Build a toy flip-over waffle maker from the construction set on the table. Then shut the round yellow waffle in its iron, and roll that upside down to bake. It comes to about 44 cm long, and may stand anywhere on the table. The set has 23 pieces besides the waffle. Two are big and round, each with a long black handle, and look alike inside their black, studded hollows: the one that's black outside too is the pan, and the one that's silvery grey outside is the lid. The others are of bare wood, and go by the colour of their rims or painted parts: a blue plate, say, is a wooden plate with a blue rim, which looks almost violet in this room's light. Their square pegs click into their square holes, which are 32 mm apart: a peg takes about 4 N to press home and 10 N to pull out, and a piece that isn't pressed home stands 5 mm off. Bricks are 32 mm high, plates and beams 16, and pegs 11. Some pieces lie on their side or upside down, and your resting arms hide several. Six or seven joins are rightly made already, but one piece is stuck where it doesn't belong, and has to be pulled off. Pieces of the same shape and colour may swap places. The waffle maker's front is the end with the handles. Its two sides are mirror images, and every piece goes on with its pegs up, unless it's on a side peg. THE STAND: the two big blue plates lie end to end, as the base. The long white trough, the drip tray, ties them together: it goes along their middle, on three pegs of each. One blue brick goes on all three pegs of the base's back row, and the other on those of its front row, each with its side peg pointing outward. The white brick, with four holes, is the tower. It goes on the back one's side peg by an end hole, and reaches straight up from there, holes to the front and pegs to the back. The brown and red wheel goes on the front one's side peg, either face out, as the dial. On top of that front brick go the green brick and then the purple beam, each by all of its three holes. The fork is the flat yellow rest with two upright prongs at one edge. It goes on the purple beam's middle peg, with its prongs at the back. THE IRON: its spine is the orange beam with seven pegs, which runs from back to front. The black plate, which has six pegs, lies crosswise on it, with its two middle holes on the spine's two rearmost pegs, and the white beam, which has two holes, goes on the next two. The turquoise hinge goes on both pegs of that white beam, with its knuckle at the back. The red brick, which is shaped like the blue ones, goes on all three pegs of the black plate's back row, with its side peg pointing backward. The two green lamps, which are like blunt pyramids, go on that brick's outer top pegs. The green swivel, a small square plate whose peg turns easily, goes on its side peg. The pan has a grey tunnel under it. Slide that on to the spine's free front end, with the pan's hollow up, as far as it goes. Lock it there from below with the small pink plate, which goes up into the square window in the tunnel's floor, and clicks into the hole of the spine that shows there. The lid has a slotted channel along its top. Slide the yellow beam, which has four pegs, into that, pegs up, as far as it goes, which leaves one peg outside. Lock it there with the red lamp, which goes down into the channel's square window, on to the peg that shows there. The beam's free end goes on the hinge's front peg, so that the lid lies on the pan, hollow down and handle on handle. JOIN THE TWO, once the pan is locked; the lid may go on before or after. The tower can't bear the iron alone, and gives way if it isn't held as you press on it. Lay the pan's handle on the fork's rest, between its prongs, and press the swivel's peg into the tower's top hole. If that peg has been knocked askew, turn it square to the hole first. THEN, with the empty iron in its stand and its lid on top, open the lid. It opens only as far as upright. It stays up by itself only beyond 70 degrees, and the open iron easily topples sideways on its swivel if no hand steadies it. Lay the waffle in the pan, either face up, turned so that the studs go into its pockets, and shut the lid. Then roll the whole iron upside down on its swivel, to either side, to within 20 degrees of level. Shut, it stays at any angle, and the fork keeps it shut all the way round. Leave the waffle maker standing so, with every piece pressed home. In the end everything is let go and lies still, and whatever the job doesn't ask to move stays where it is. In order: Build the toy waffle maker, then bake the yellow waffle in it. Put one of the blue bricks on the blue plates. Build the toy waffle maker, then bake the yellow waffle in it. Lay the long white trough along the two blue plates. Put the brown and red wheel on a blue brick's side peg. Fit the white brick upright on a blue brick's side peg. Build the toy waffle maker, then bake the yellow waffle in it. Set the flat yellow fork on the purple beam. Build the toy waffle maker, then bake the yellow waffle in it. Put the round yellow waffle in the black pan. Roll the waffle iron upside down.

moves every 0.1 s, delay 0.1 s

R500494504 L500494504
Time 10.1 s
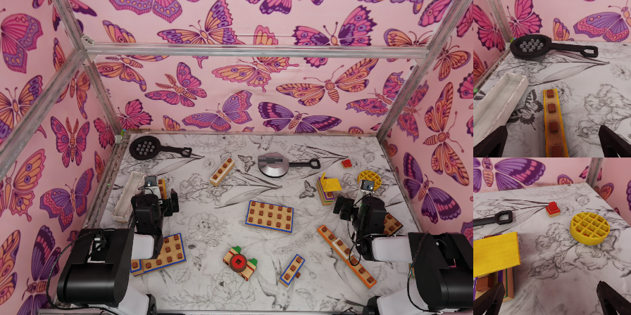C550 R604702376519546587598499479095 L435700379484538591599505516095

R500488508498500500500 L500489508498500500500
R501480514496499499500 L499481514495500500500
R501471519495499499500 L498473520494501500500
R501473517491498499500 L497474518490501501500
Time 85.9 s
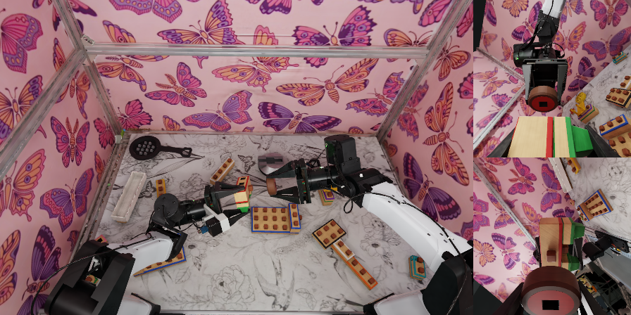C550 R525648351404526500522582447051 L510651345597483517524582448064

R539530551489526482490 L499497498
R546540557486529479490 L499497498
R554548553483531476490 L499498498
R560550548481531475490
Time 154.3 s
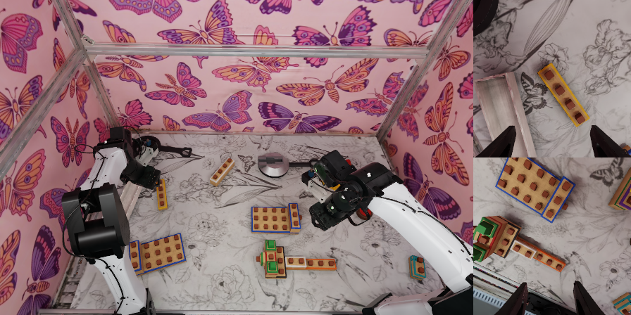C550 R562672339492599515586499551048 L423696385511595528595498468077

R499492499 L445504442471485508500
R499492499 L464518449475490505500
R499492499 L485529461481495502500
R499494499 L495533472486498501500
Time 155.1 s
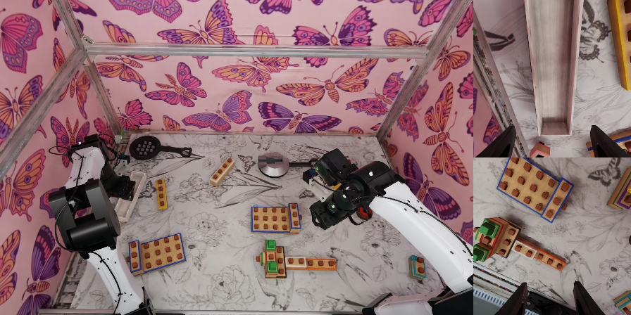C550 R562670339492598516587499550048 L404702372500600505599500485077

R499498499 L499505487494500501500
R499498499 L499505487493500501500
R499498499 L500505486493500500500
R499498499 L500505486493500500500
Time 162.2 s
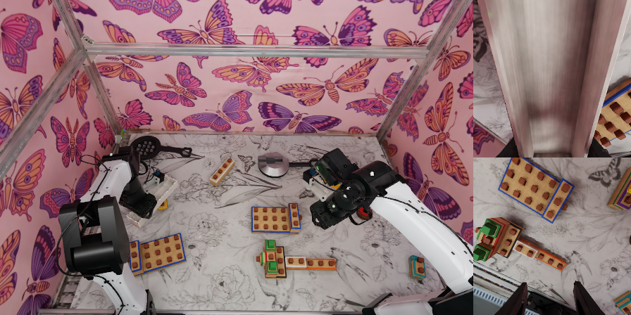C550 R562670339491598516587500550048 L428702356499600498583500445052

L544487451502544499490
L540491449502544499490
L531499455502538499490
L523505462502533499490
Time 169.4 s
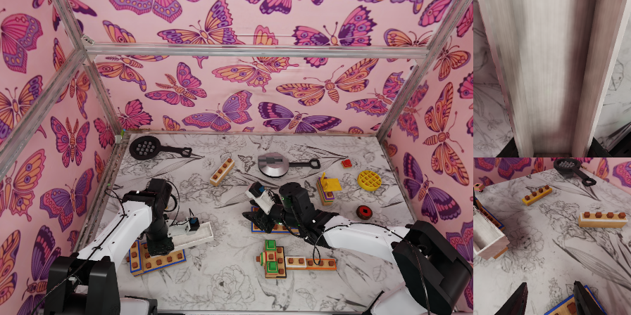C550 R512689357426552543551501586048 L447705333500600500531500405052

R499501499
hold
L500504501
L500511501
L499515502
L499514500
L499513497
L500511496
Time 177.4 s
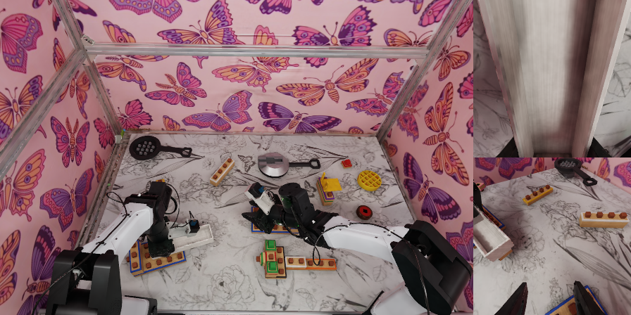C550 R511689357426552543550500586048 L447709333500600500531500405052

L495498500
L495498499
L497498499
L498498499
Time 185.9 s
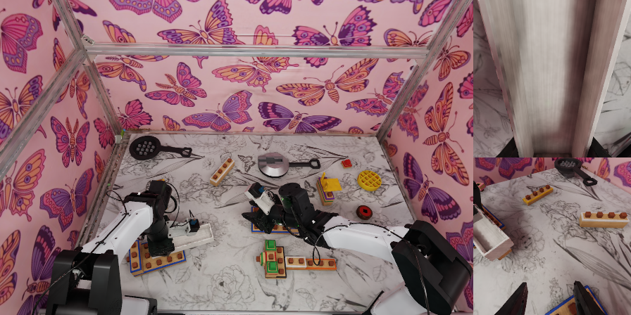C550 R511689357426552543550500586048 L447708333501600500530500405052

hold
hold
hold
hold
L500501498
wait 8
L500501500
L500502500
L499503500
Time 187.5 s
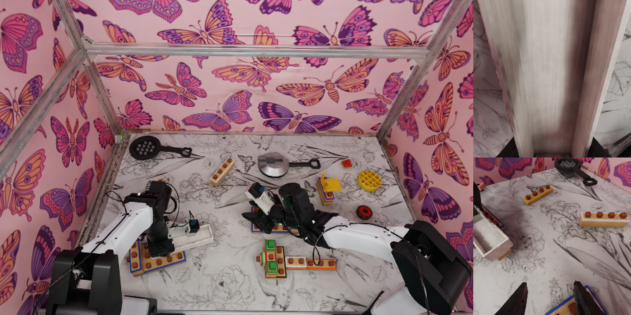C550 R511689357426552543550500586048 L447709333501600500530499405052

L500503501
L500503501
L500504501
L500505502
L500506501
L500506501
L500506501
L500506500
L500506500
L499506500
L499506500
L500506500
L500506500
L500502501
L500497501
L501497503
L501498505
L501498507
L501498508
L501497509
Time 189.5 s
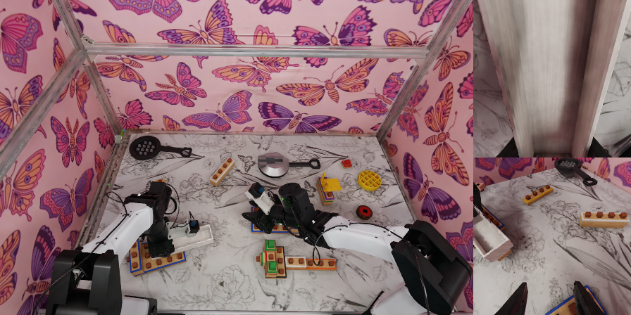C550 R511689357426552543550500586048 L447709333501600500530499405052

L501497510
L501497509
L501498508
L501498507
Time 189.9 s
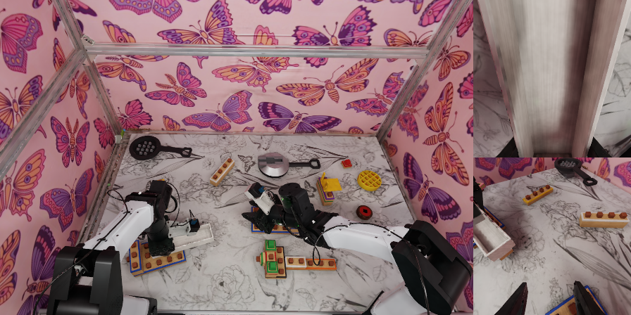C550 R511689357426552543550500586048 L447709334501600499530499405052

L501498506
L500502504
L500506502
L500506501
L500506500
L500506500
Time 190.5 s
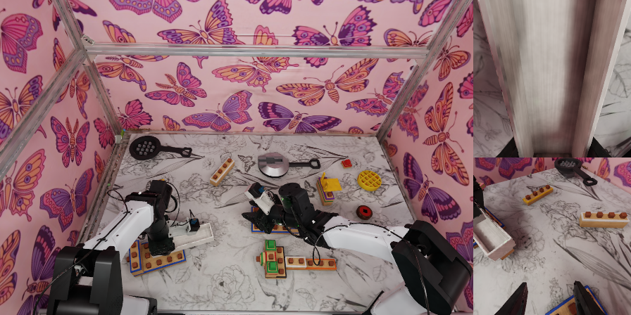C550 R511689357426552543550500586048 L447709334501600500530500405052

L500506499
L500506499
L500506499
L500506499
L499506499
L500501497
L500497496
L500497496
L500497495
L500498495
L500499494
L500499495
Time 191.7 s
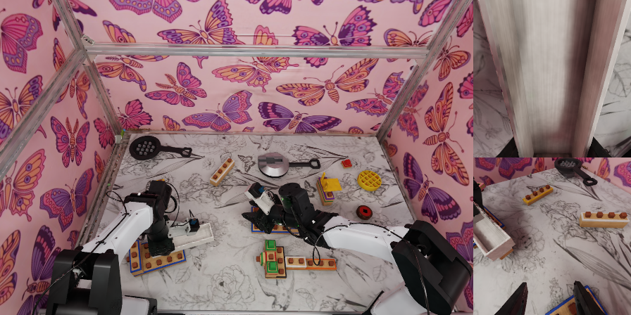C550 R511689357426552543550500586048 L447709334501600501530501405052

L500499495
L500499495
L500499495
L500499495
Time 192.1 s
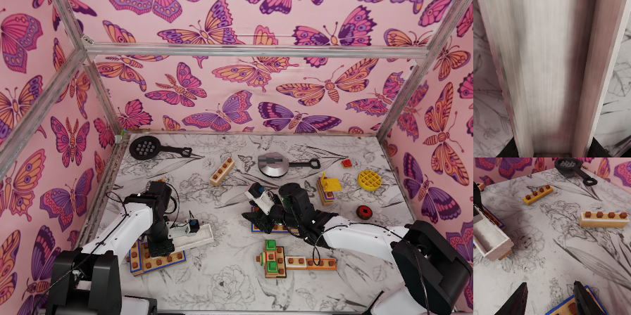C550 R511689357426552543550500586048 L447709333501600501530500405052

L500499496
L500499497
L500499497
L500503498
L500507499
L500507499
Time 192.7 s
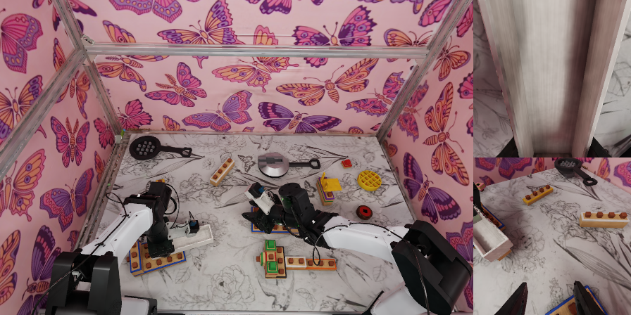C550 R511689357426552543550500586048 L447709333501600500530500405052

L500505500
L500505500
L500505500
L500506500
L500505500
L500505499
L500505499
L500502500
L500499501
L500496502
L500493504
L500493504
L501493504
L501493504
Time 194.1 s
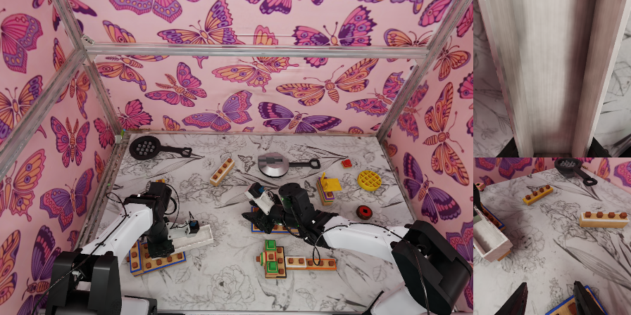C550 R511689357426552543550500586048 L447709333501600500530500405052

L500494503
L500494503
L500494504
L501494504
L501494504
L501494504
L500494504
L500494504
L500495503
L500497501
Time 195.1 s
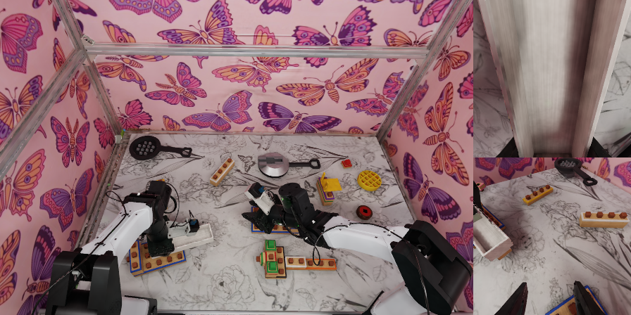C550 R511689357426552543550500586048 L447708333501600500530500405052

L500497501
L500497502
L500497502
L500497502
L500497502
L500497502
L500497502
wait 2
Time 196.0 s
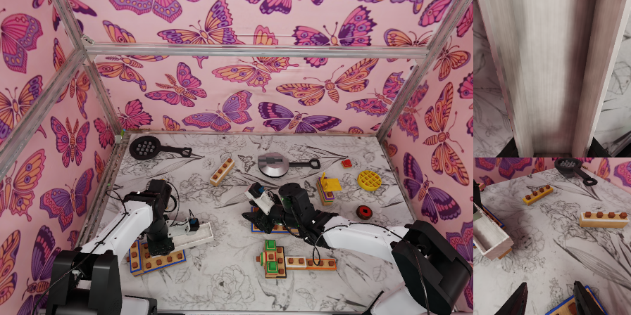C550 R511689357426552543550500586048 L447707334501600500531500405052

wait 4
L500501500
L500503498
L500504498
L500504498
L500504498
L500504498
L500504498
L500504498
L500503498
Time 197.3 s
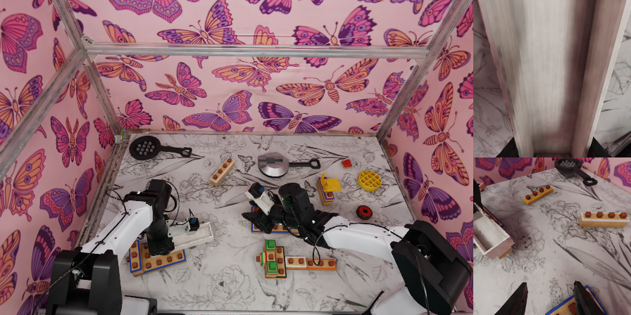C550 R511689357426552543550500586048 L447708334501600500531500405052

L500502499
hold
hold
L500501498
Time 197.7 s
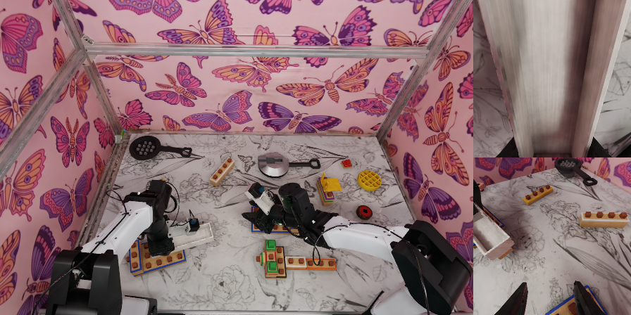C550 R511689357426552543550500586048 L447708333501600500531500405052

L500501498
L500501498
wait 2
L500502499
L500502499499500500490
L500503499
L500503500
L500504500
L500505499
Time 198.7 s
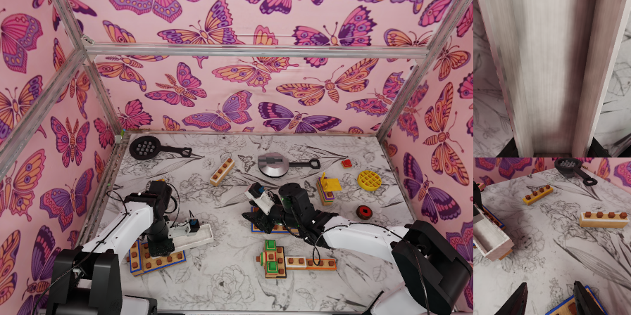C550 R511689357426552543550500586048 L447709333501600500531500405052

L500505499
L500505499
L500505499
L500505499
L500505499
L500505499
L500504499
L500504499
L500505499
L500504499
L500501499
L500497499
L500497498
L500497497
L500497495
L500497494
L500497493
L501497492
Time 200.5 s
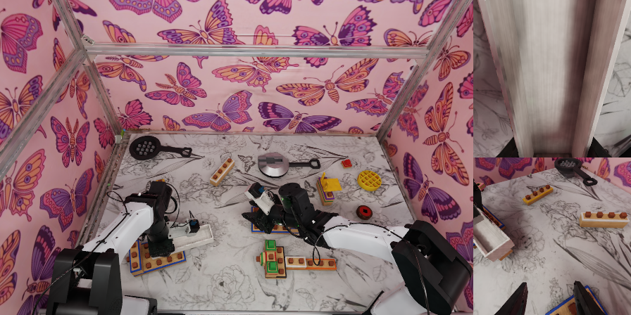C550 R511689357426552543550500586048 L447709333500600500531500405052

L501497492
L500497493
L500497494
L499497495
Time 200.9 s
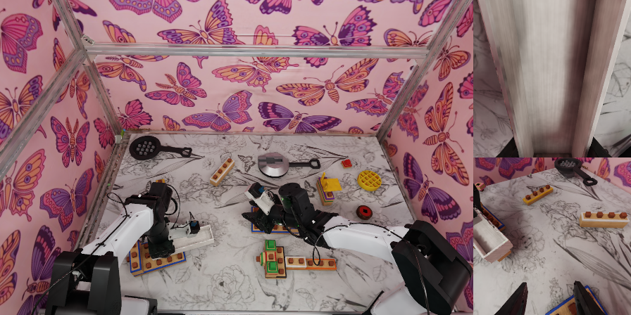C550 R511689357426552543550500586048 L447709332501600500531500405052

L499502497
L499506500
L499506500
L499505499
L499505499
L499505499
L499505499
L499505499
L499505499
L499505499
L499501501
L499497502
L498497503
L498497503
L498497504
L499497504
L499497505
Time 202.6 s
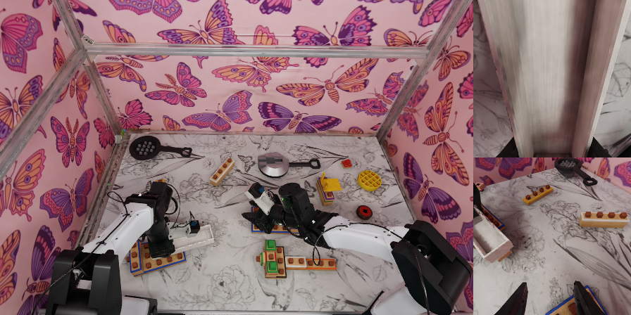C550 R511689357426552543550500586048 L447709333500600499531499405052

L498498505
L498498505
L498498505
L498498505
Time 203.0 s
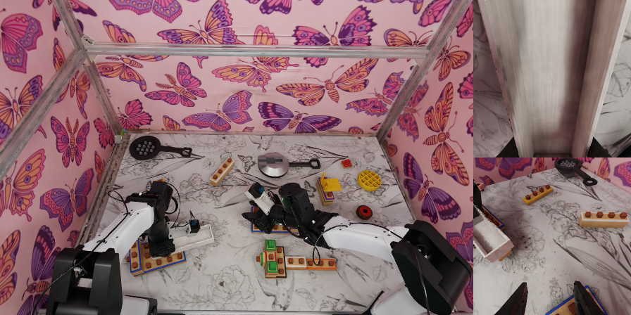C550 R511689357426552543550500586048 L447709333500600499531499405052

L498498505
L498498504
L498498504
L498502502
L499506501
L499506501
L499506501
L499506500
L499506500
L499506500
L499506500
L499506500
L499506500
L499502499
L499499499
L499496499
L499492500
L499493500
L499493500
L499493500
L499493500
L499493500
L499493500
L499493500
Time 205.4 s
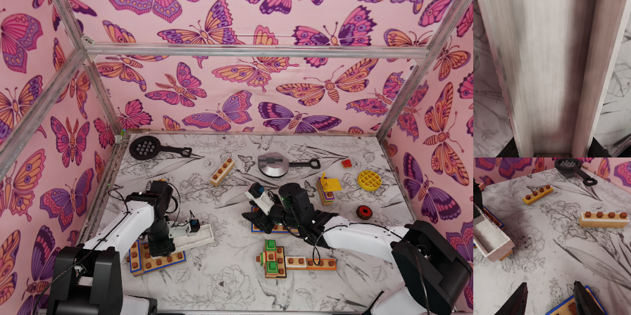C550 R511689357426552543550500586048 L447709333500600498531498405052

L499493501
L499494502
L499496502
L500497502
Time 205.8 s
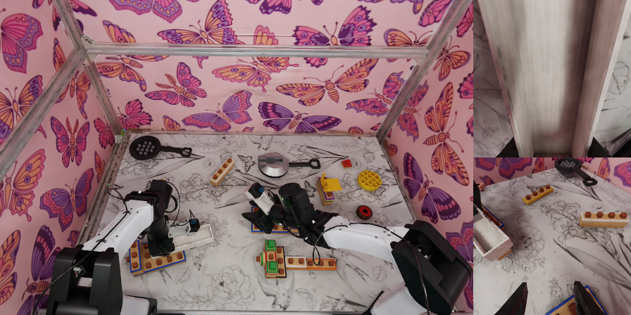C550 R511689357426552543550500586048 L447708333500600498531498405052

L500497502
L500498502
L500498502
L500498502
L500498502
L500498502
L500498502
L500498502
L500498502
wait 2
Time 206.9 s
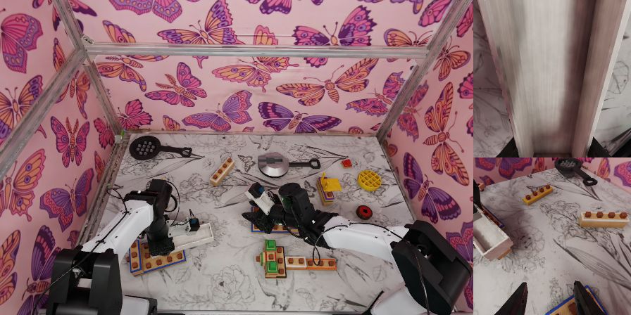C550 R511689357426552543550500586048 L447707333501600499530499405052

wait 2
L499501499
L499503498
L499505498
L500505498
L500505498
L500505497
L500505497
L500505497
L500505497
L500505497
L500505497
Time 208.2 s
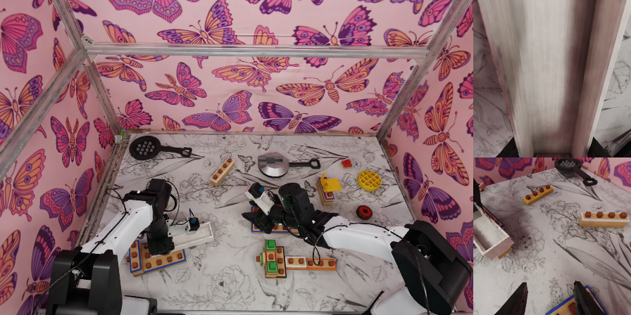C550 R511689357426552543550500586048 L447707334501600500530500405052

L500504497
L500502499
hold
L500502499
L500502499
L500502499
L500502498
L500502498
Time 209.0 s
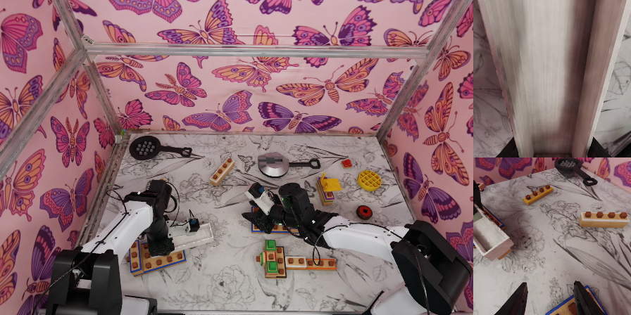C550 R511689357426552543550500586048 L447708333501600500530500405052

L500501498
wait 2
L500502499
L500504499
L500504499
L500505500
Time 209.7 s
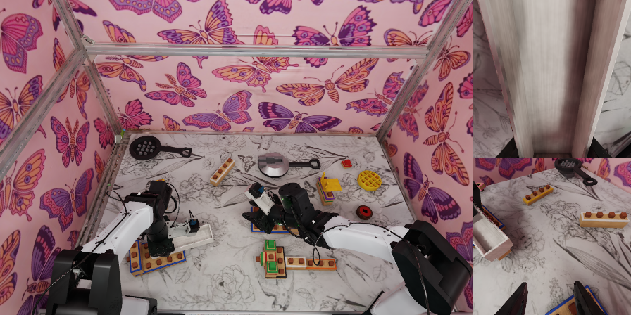C550 R511689357426552543550500586048 L447709333501600499530499405052

L500504500
L500505500
L500505500
L500505500
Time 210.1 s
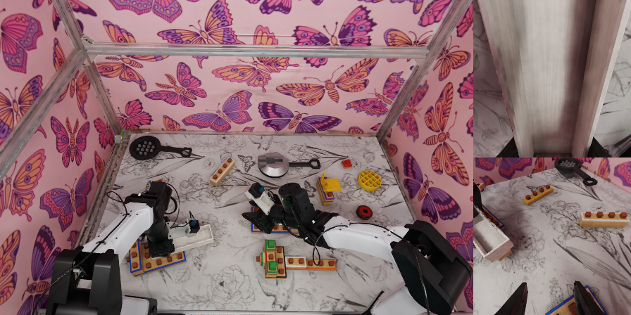C550 R511689357426552543550500586048 L447709333501600500530500405052

L500505500
L500505500
L500505499
L500505499
L500505499
L500505499
L500505499
L500505499
L500501499
L500497499
L501497499
L501497497
L501497496
L501497495
L501497493
L502497492
L501497493
L501497494
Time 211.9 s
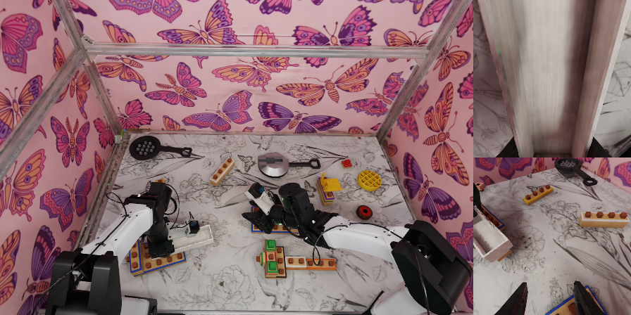C550 R511689357426552543550500586048 L447709333501600500530500405052

L501497495
L501497495
L500502498
L500506500
L500506500
L500505500
L500506500
L500506500
L501505500
L501505500
L501506500
L500505500
L500501502
L500497503
L501497503
L501498504
L501498505
L501498505
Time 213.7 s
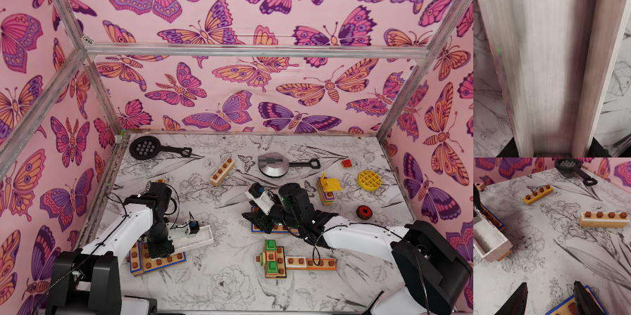C550 R511689357426552543550500586048 L447709332501600500530500405052

L501498506
L501498506
L501498506
L501498506
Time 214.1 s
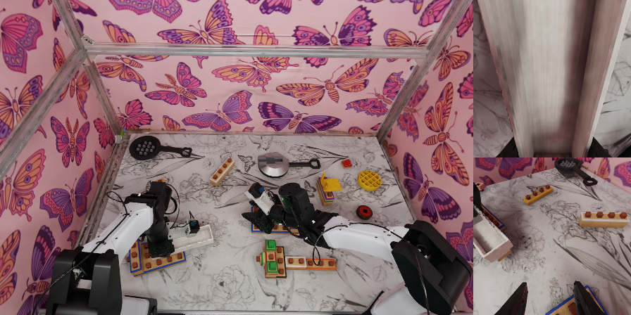C550 R511689357426552543550500586048 L447709333501600499530499405052

L501498506
L500498506
L500498506
L501498505
L501502504
L501506503
L501506503
L501506503
L500506502
L500506502
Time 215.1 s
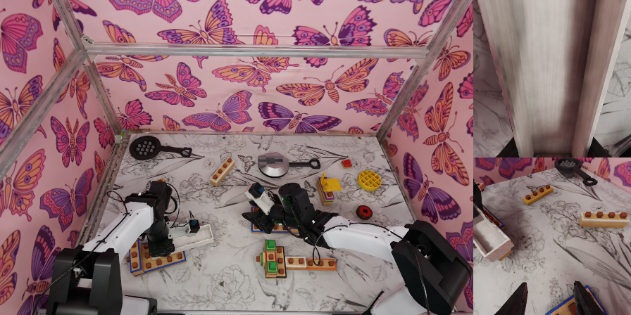C550 R511689357426552543550500586048 L447709333501600499530499405052

L500506502
L501506502
L501506501
L501506501
L500503501
L500499500
L500496501
L500493501
L500493501
L501493501
L501493501
L501493502
L500493503
L500493503
L500493503
L501493503
L501493503
L501493503
L500493503
L500493503
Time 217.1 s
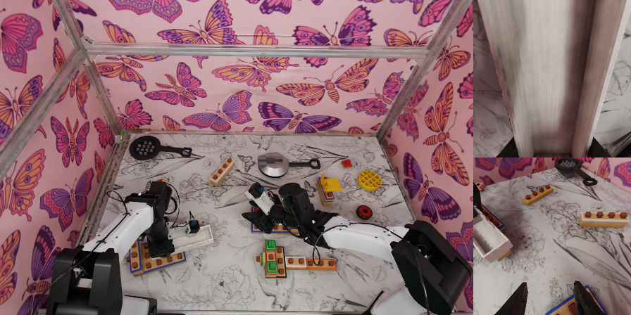C550 R511689357426552543550500586048 L447709332500600498530498405052

L500494504
L501495504
L501495505
L501495505
L500495505
L500494505
L500495505
L501495505
L501495505
L501495505
L500495505
L500495505
L501495505
L501496504
L500498503
L500499503
L500498503
L500498503
L500499503
L501498503
L501498503
L500499503
L500498503
L500498503
L501498503
L501498503
L501498503
L500498503
L500498503
L500498503
L500498503
L500499503
L500499503
L501499503
L501499503
L500499502
L500498502
L500499502
L500499502
L500499502
L500499502
L501499502
L500499502
L500499502
L500499502
L500499502
L500499502
L500499502
L500499502
L500499502
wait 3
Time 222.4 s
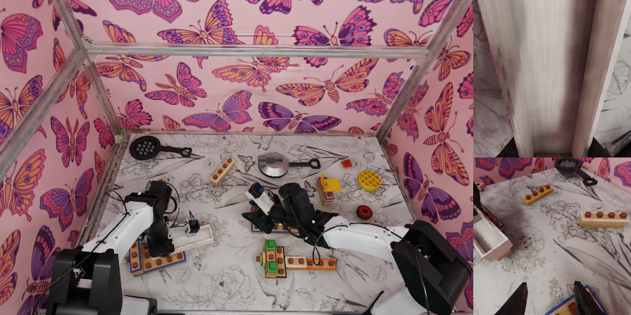C550 R511689357426552543550500586048 L447709333501600498530498405052

hold
L500501501
L500502501
L500503501
L500504500
L500505499
L500506498
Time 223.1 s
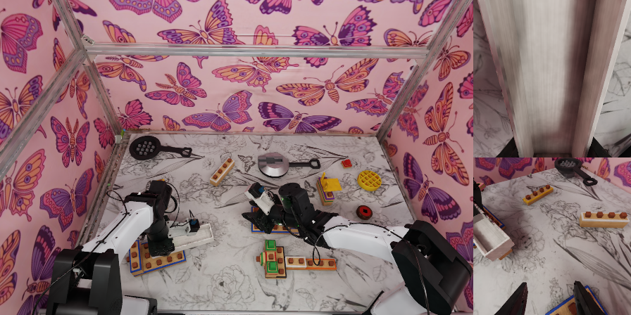C550 R511689357426552543550500586048 L447709334501600500530500405052

L500507497
L500508496
L500508495
L500508494497499500490
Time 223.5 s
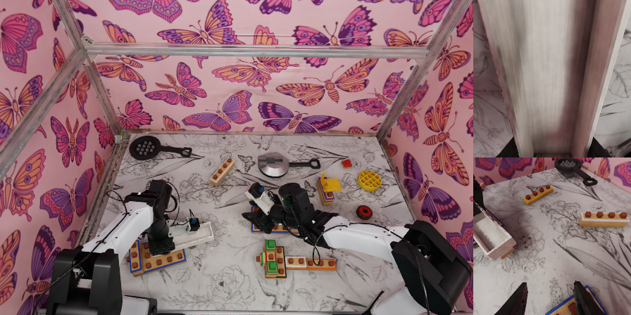C550 R511689357426552543550500586048 L447709335501600502530502405052

L499508493496499500490
L499508492496499500490
L500508492496499500490
L500508492496499500490
L500508492496499500490
L500508492496499500490
L500508492496499500490
L500507493496500500490
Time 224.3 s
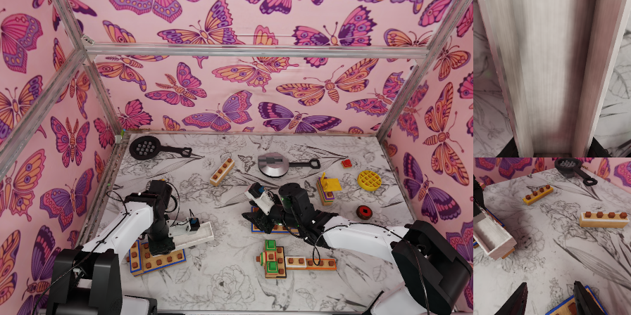C550 R511689357426552543550500586048 L447709335501600502531501405052

L500505495
L500505495
L500502495
L500500495
L500500494
L500500493
L500500493
L500500493
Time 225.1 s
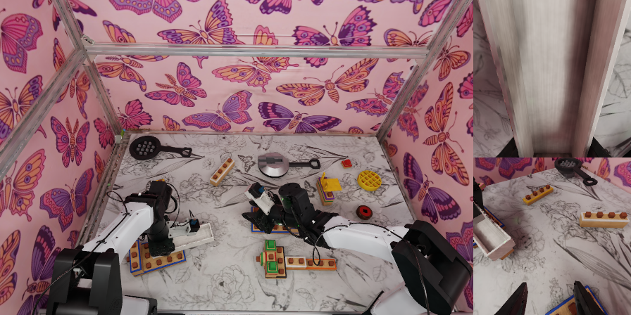C550 R511689357426552543550500586048 L447709334501600501531500405052

L500500493
L500500493
L500500492
L500500491
L500500491
L500500491
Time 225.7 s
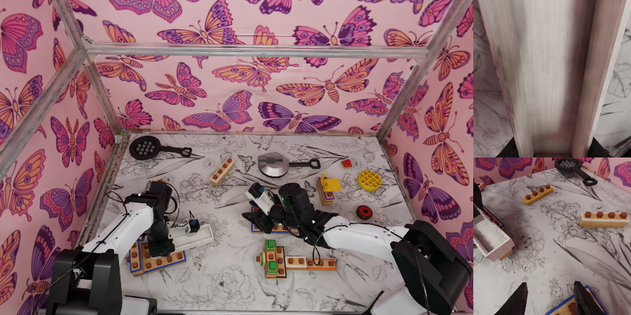C550 R511689357426552543550500586048 L447709333501600500531500405052

L500500492
L500500492
L500500492
L500500492
L500503495
L500505497
L500505497
L500505497
L500505497
L500505497
L500505497
L500505497
L500505497
L500505497
L501501499
L501497500
L501497501
L502497501
L502497502
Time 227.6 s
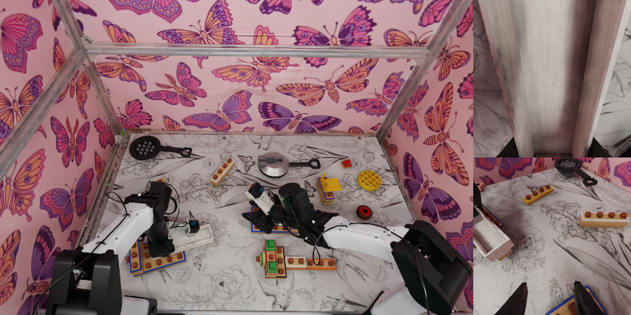C550 R511689357426552543550500586048 L447709333501600500531500405052

L502497502
L502497503
L503497504
L503497503
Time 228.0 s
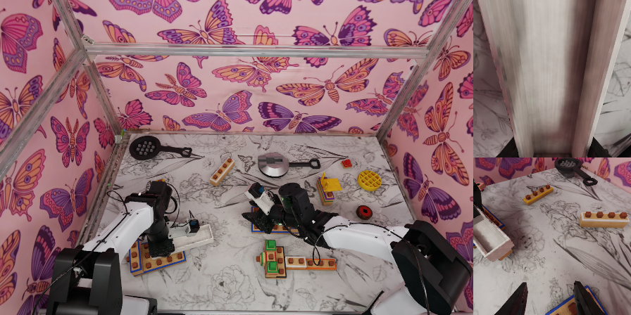C550 R511689357426552543550500586048 L447709333501600499531499405052

L503497503
L502497503
L502497503
L502501502
L501506502
L501506501
L501505501
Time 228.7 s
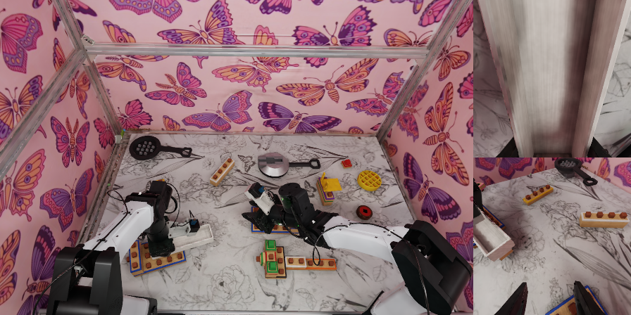C550 R511689357426552543550500586048 L447709333500600499532499405052

L502503501
L502500501
L502500501
L503500501
L502500501
L502500501
L500507495498500500490
L498515488495500500490
L498517485493500501490
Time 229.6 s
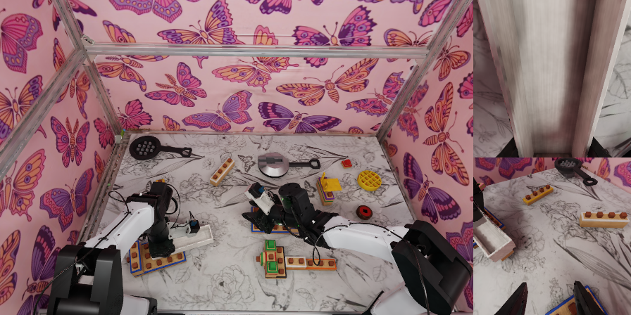C550 R511689357426552543550500586048 L447711333500600499531499405052

L498518482492500501490
L498518480490500501490
L497518477489500501490
L497520474488500502490
